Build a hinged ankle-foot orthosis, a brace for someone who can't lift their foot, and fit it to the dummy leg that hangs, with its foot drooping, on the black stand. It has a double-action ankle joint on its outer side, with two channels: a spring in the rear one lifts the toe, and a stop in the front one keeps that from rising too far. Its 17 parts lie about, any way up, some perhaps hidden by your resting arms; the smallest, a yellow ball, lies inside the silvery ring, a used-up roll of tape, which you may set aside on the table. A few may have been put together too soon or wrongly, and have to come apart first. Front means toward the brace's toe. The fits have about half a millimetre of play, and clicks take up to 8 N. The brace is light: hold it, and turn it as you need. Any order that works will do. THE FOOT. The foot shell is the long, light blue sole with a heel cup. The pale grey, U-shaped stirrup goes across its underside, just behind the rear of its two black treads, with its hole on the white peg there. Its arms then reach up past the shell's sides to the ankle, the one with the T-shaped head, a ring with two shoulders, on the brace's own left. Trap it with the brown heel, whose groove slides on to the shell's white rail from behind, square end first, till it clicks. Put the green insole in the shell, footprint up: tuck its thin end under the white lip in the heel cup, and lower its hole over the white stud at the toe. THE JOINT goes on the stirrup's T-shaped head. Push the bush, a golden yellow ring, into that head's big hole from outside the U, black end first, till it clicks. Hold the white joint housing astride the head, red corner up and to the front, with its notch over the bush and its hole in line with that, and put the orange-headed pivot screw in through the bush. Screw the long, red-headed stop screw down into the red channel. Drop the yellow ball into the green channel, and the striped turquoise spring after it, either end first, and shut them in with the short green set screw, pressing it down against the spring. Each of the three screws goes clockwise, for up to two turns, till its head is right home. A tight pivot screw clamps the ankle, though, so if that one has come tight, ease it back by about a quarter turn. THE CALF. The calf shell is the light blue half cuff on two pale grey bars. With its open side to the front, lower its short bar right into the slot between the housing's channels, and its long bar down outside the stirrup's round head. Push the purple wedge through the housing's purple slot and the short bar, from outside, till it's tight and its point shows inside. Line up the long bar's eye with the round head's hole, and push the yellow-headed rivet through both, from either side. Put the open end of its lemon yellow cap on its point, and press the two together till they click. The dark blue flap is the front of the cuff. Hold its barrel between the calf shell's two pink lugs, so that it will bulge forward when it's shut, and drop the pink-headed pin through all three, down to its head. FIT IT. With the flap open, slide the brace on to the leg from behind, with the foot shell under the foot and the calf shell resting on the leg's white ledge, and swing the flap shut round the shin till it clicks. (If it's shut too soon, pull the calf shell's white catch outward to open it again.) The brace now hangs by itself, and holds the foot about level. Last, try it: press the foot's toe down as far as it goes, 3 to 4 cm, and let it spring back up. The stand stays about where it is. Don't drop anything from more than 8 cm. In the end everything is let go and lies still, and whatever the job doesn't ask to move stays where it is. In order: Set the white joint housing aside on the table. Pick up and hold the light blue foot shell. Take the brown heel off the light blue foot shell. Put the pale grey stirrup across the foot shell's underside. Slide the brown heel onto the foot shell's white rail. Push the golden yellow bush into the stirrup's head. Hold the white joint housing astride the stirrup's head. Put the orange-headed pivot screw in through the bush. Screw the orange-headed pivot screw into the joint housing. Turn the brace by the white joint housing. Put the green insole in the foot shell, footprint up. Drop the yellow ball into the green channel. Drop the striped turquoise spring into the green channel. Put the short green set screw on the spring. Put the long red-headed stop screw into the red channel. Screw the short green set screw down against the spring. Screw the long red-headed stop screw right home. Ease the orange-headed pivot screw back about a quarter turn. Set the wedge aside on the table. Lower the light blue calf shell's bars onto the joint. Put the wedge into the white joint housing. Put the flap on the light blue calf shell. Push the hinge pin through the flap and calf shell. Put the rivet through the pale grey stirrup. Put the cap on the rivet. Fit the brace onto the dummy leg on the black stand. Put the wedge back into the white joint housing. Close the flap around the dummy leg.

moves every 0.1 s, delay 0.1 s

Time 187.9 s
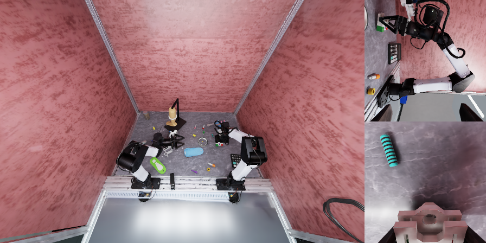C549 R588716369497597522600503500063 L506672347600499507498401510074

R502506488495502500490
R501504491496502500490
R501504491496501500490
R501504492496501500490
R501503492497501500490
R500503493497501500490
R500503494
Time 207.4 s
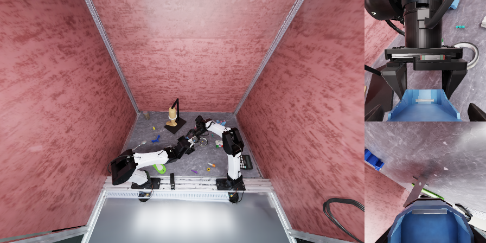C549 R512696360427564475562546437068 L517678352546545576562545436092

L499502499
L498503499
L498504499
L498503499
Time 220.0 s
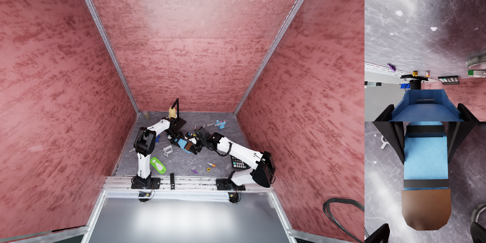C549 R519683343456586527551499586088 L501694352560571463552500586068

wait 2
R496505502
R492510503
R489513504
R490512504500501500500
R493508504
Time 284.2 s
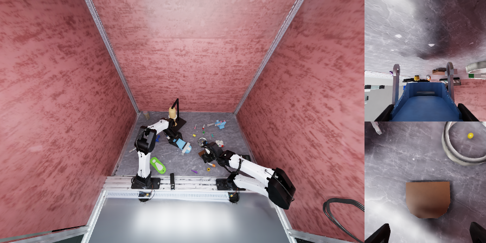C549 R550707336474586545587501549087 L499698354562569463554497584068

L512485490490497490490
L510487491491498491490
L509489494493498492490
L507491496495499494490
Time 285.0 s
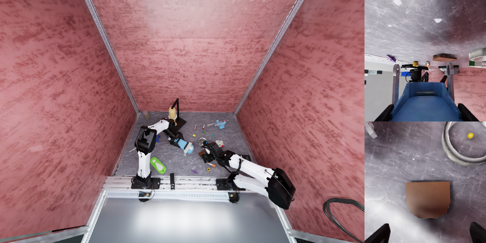C549 R550707336474586545587501549087 L502694351568560458552501586068

L500502502
L500502502
L500502502
L500501502
hold
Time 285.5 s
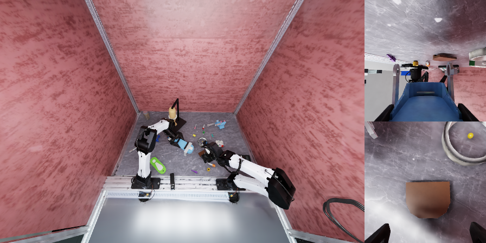C549 R550707336474586545587501549087 L502695351568559458552501586068

hold
hold
R498509507
R495516512
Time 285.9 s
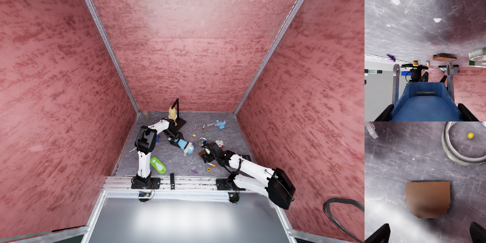C549 R550707336474586545587501549087 L502694351569560458552500585068

R495516512
R493515514
R492509515503500502500
R492510516503500502500
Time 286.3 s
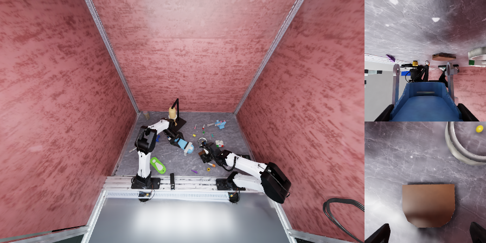C549 R548713338476587543587500549087 L502694352569560458552500585068

R494510514
R495507512
R496505510
R496505510
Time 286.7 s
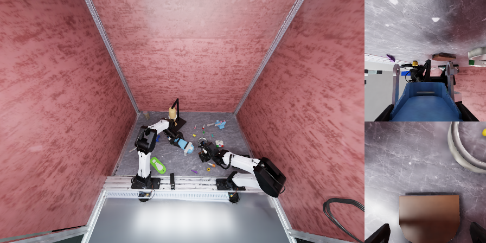C549 R547716340475586544587500549087 L502694352569560458552500585068

R497507509
R497509509
R498507508
R498504507
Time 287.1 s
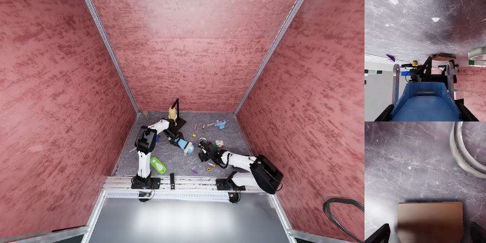C549 R546718342475586544587500549087 L502694352569560458552500585068

R499502505
R500501504
R500502503
R500502503
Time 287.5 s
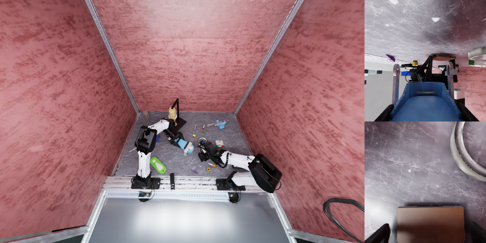C549 R546718342474586545587500549087 L502694352569560458552500585068

R500502503
R501501502
hold
hold
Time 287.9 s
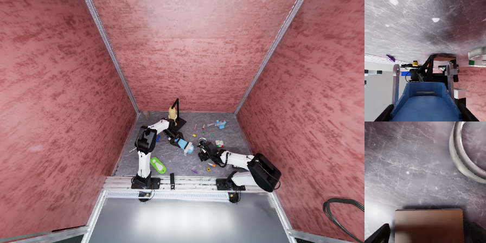C549 R546718343474585545587500549087 L502694352568560458552500585068

R500500500500500500460
R500500500500500500460
R500500500500500500460
R500500500500500500460
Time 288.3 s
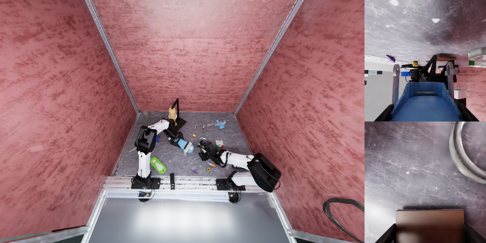C549 R546718343474585545587500549068 L502694352568560458552500585068

R500500500500500500460
R500500500500500500460
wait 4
R499488499
R497476498500498500490
R489458496500492500490
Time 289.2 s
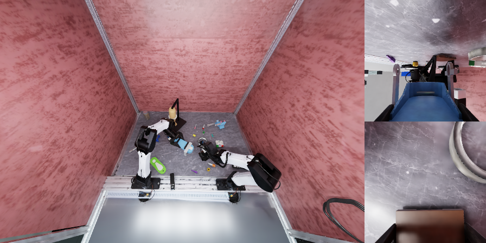C549 R547718342475586544587500549068 L502694352568560458552500585068

R479443496501486501490
R473436494500480500490
R473438487498477498490
R475441482497475497490
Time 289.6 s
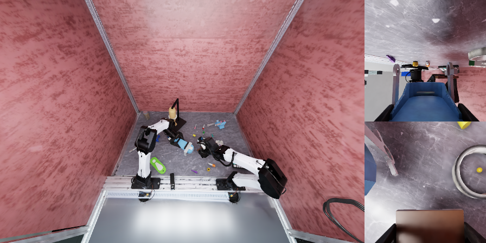C549 R539699344467584543579500561068 L502694352568560458552500585068

R476442479497474497490
R475443478497474497490
R474444479497473497490
R476474485497479496490
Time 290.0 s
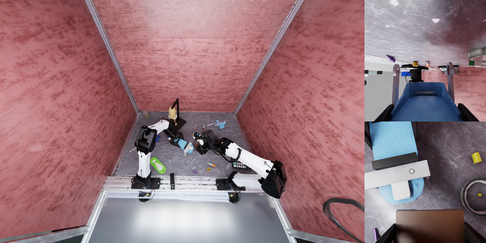C549 R529679342457583535562499578068 L502694352568560458552500585068

R481502489496486496490
R486520492496491496490
R487519496497494498490
R488511498499496500490
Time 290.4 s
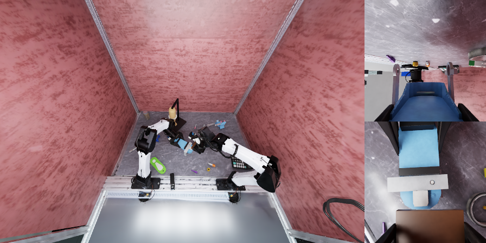C549 R525682341458586527554500584068 L502694352568560458552500585068

R489508498500497501490
R491507498501497502490
R493508498
R493509498
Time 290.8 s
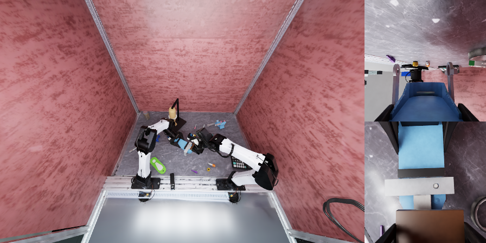C549 R523685341457586527553499585068 L502694352568560458552500585068

R492507499
R492507498
R493506498
R494504497
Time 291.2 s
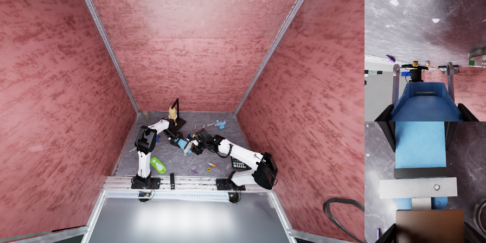C549 R523688342457586527553499585068 L502694352568560458552500585068

R494501497
R495499497
R495499497
R495499496
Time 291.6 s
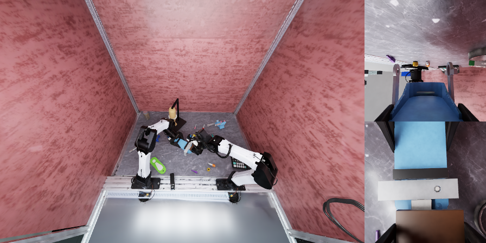C549 R522688342457586528552499585068 L502694352568560458552500585068

R495499496
R496500497
R498500498
hold
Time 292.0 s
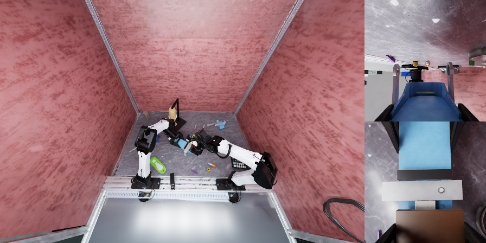C549 R521689341456586527551500586068 L502694352568560458552500585068

hold
hold
R503500497503500504490
R507500495506500507490
R508501494506500508490
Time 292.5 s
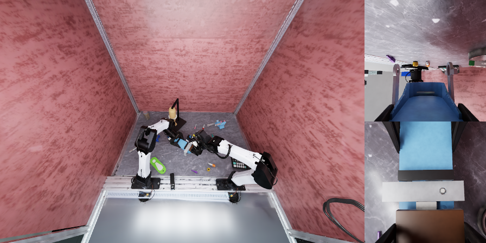C549 R522691340455585527551500586068 L502695352568560458552500585068

R505497497507500508490
R499498502505500506490
R496500504504500504490
R493498506503500502490
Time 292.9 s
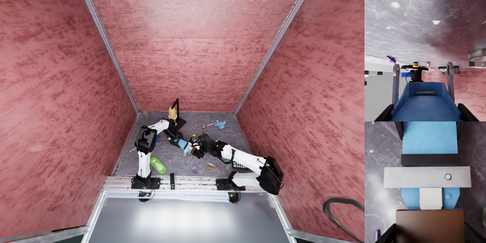C549 R523692338450581530551499586068 L502695352568561458552500585068

R492498506
R493498505
R493496506500500499490 L501498499
R491495507500501498490 L502497499
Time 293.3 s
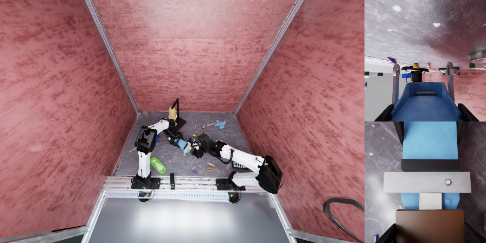C549 R522693339450581530550499587068 L501695352567562458552501585068

R492494507 L502497499
R493494505499501496490 L502497499
R494495504498501495490 L502497499
R495495504498501496490 L502497500
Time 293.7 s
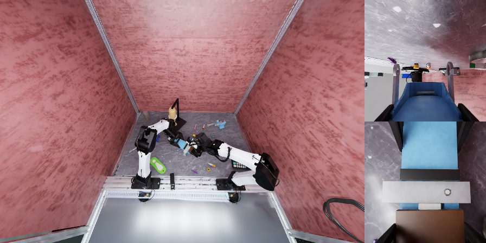C549 R520693341453583529550498587068 L501695352567562458553500585068

R496495503 L502497499
R497495502 L503497499
R497495502 L503497499
R497495502 L503497499
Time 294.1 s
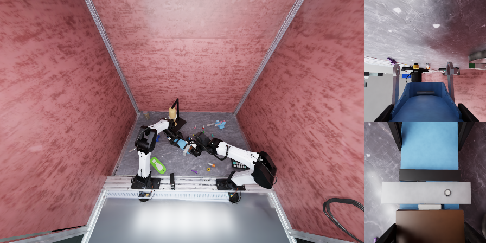C549 R520693341454584528550498587068 L501695352567562459552500585068

R497495502 L503497499
R497495502 L503498499
R497496502 L502498499
hold
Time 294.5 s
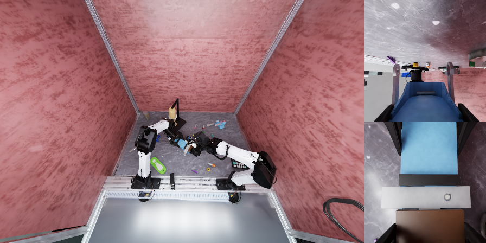C549 R519691342454584529550498586068 L502695352568560458552500585068

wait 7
R498501501
R496501502
R495500503
R494500503
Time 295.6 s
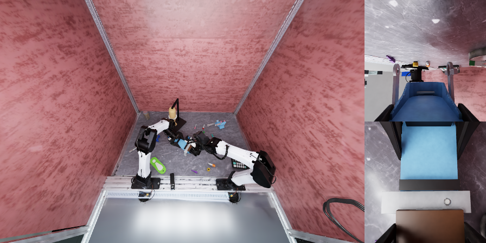C549 R518692342454584529551498586068 L502695352568560458552500585068

R493499504
R494499503
R492499504
R492498504
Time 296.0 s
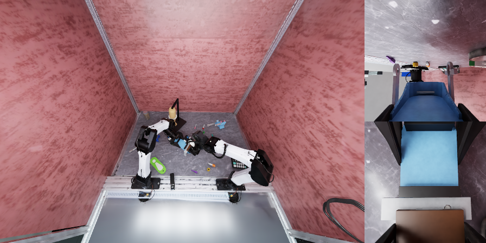C549 R517692343455585528551498586068 L502695352568560458552500585068

R492498504
R491497504 L501499499
R489497505 L502498498
R489497505 L502498498
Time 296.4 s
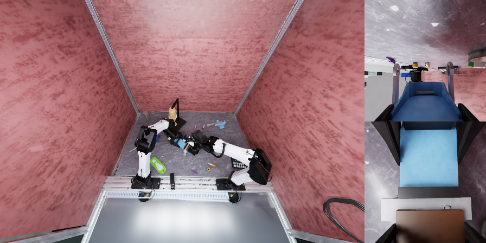C549 R516692343456586527551499586068 L501695352568561459552499585068

R500500500500500500490 L502498498
R500500500 L503498497
R501500500 L503498497
L503498497
R502499500503500504490 L503498497
R503499501506500508490 L503498497
R502499501506500511490 L503498497
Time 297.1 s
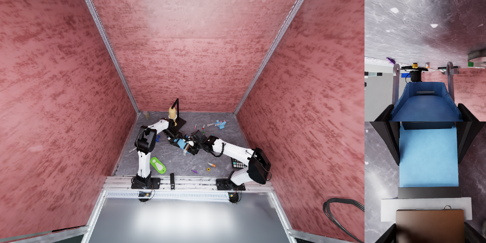C549 R516692343455585528551499586068 L501695352568561459552500585068

R500499503505501513490 L501498499
R496498504506499509490 L499498500
R493497504507496505490 L499498501
R492496505504497501490 L499498501
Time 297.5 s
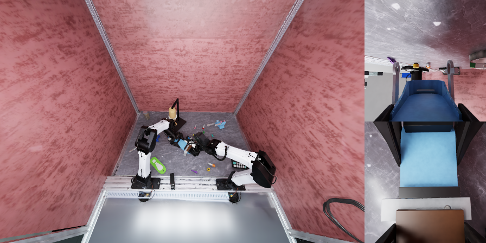C549 R517693343450581531552499586068 L502695351567561458552501585068

R491495507502498500490 L499498501
R491495507 L499498501
R492495506 L500498500
R494494505503499501490 L502498500
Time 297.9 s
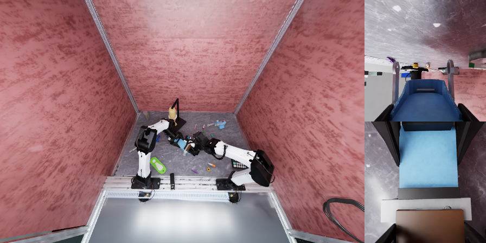C549 R516693343451582530552500586068 L501695352568561459552501586068

R494494504503499502490 L502498499
R494494504503499502490 L502498499
R494495504503499502490 L502498499
R494494504503499502490 L502498499
R495495505503499502490 L502498500
R493495506502499501490 L502498500
R491495507502499500490 L502498500
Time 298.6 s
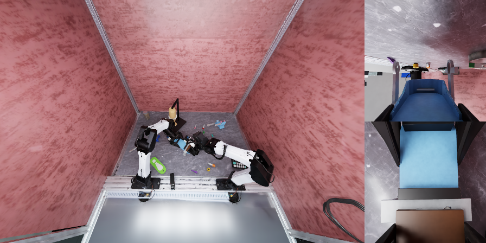C549 R516693343451582529551500586068 L501695352568561458552501585068

R489495508501499499490 L502498500
R488495508502499499490 L502498499
R489494507 L503498498
R500500500500500500490 L504498498
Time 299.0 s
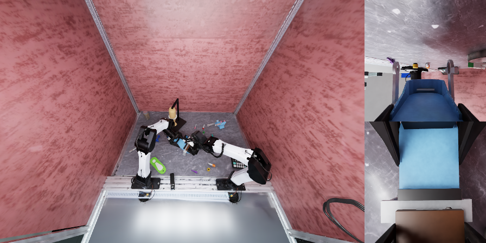C549 R515694344455585527551500586068 L501695352568561459552499585068

R500500500500500500490 L504498497
R500499500 L504498497
R501499500 L504498498
R502498499 L504498497
R503498499 L504498497
R503497499 L504498497
R504496498 L504498498
R504496498 L503498498
R505496498 L503498498
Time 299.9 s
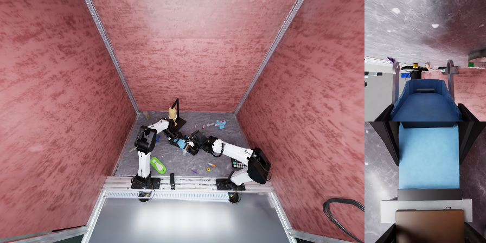C549 R515693344455585527551500586068 L501695352568561459552500585068

R504496499 L502499499
R503497500 L502499499
R503497500
R502497500
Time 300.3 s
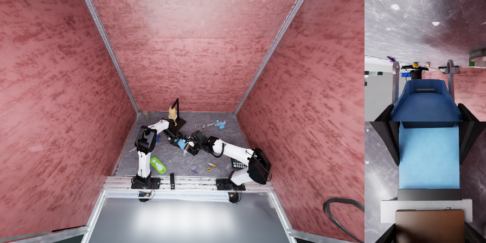C549 R516693343455585527551500586068 L502695352568560458552500585068

R504497501503500505490
R505497502506500508490
R506497501508500511490
R507498501508500512490 L497500503
R503497504506501512490 L495500505
R500495506503502511490 L494501505
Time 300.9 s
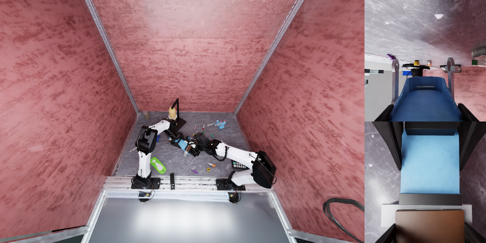C549 R516693342447579531551500586068 L503694350568559457553501585068

R498494505505500506490 L495502504
R497494504508498502490 L496502504
R498494505505499500490 L497502504
R498494508501501499490 L497503503
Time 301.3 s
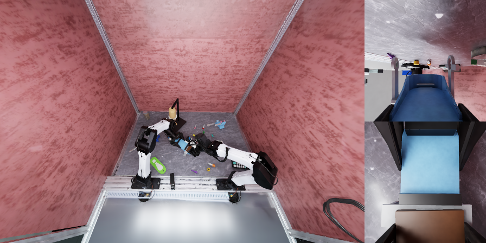C549 R516693343445577532550499587068 L503694350569559457553501585068

R499494507 L498504503
R499494506 L498504502
R502495504 L500504501
R502495503 L500504501
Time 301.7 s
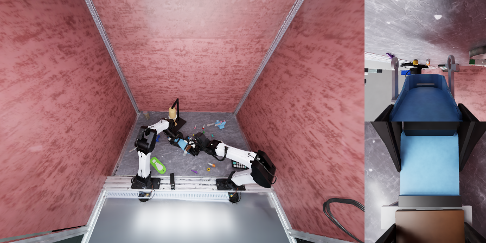C549 R515693344446578532550499587068 L502694351569559458552501586068

R502495503 L500504501
R502495503 L500504501
R502495503 L500504501
R502495503 L499504502
R501496503 L499504502
R501496502 L499504502
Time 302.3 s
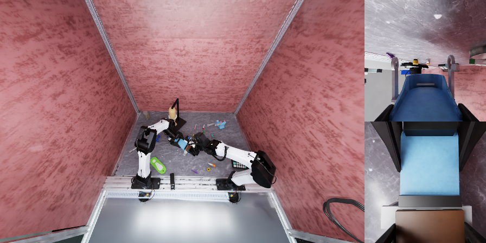C549 R515693344446578532550499587068 L502694351569559458552500586068

R500496502 L499504501
R500496501 L499504501
R500496501 L498504501
R500497501 L499504501
R500497501 L499504501
R500497501 L499504501
R500497501 L498504501
R500497501 L498504501
R500497500 L498504500
R499498500 L498504500
R499498500 L498505500
R499498500 L498505500
L498505500
L498504500
R499499500 L497504500
R496498501500500500490 L498504500
R494498501500499499490 L498504500
R493498502499499497490 L498504499
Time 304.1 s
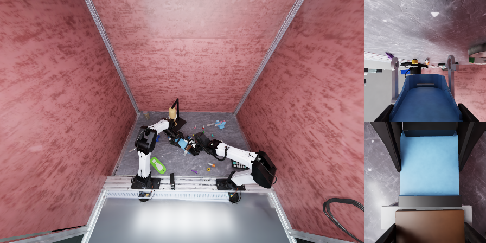C549 R516693344447578532550499586068 L503693351570558458552499585068

R492498504499500497490 L498504500
R491499504 L497505500
R491500504 L497505500
R491500504 L498504500
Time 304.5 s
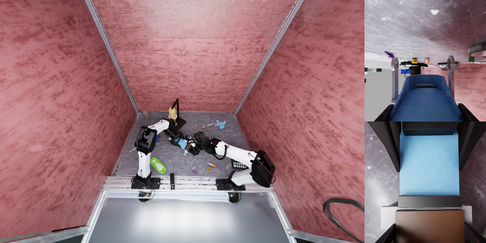C549 R516692344449581531551499586068 L503693351570558458552499586068

R491500504 L498504499
R491500504 L498503499
R492500504 L498503499
R492499504 L499502499
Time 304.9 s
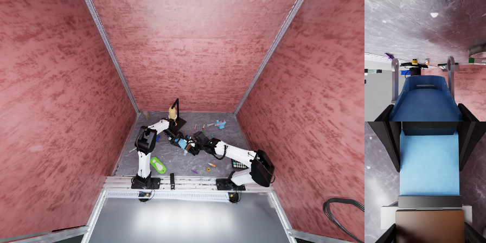C549 R515693344450581531551499586068 L502694352569559459552499585068

R494498503
R495497503
R496497502
R496496502
